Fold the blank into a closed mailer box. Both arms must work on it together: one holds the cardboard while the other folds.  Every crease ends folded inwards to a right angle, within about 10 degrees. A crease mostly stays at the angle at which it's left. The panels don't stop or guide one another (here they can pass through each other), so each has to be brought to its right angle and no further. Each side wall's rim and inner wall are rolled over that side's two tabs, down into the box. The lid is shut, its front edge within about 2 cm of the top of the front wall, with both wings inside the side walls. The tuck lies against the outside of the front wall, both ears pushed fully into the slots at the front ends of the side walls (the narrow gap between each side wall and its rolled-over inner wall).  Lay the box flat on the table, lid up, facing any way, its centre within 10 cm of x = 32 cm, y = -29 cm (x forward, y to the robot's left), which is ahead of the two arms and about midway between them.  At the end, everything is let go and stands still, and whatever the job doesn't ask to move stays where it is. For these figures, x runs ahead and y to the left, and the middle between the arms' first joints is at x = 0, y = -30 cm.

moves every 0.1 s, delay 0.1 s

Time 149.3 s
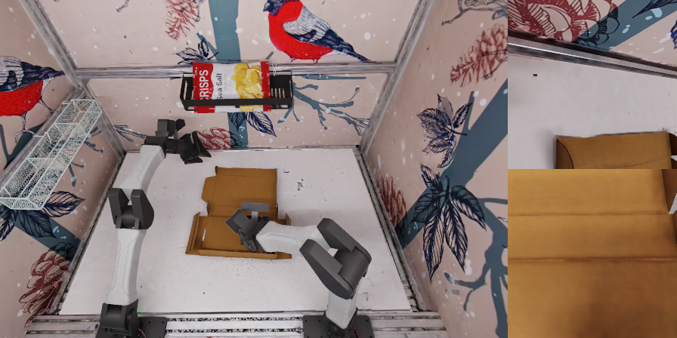C550 R498722354503578563600501494041 L447697431559563551576435493054

R506507493496500498500 L498510497497500500500
R506507493496500498500 L498510497497500500500
R506507494496500498500 L499506498
R506507493496500498500 L499505499
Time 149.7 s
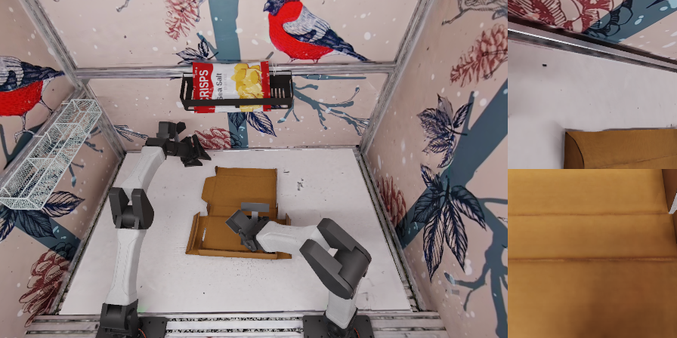C550 R498722354503578563600501494041 L447700431558564550576435495054

R506507493496500498500 L500505498
R506507494496500498500 L500504498
R506507493496500498500 L501504498
R506507493496500498500 L501502499
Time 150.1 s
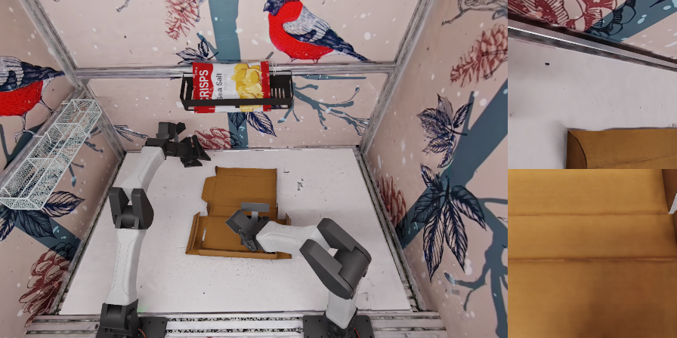C550 R498722354503578563600501494041 L446701430558565549576435495054

R506507493496500498500
R506507493496500498500
R506507493496500498500
R506506494496500498500
R506507494496500498500
R506507493496500498500 L501500487501503500500
R506507493496500498500 L502499474503507500500
R506507493496500498500 L501499462501508500500
R506507493496500498500 L502484466504508499500
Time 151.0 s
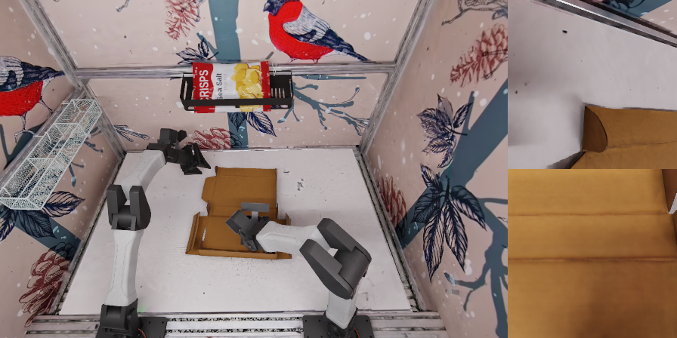C550 R498722354503578563600501494041 L446709422558570542577436500054

R506507493496500498500 L503474475507507498500
R506507494496500498500 L504476477506507497500
R506507493496500498500 L504484478503507497500
R506507493496500498500 L504490483502507498500
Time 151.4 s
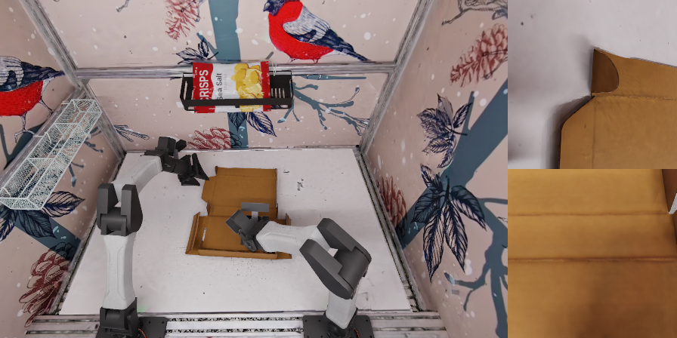C550 R498722354503578563600501494041 L445710410559572535578437500054

R506507494496500498500 L503495487500507498500
R506507493496500498500 L503496488498506498500
R506507493496500498500 L503494489498505498500
R506507493496500498500 L503497492497505498500
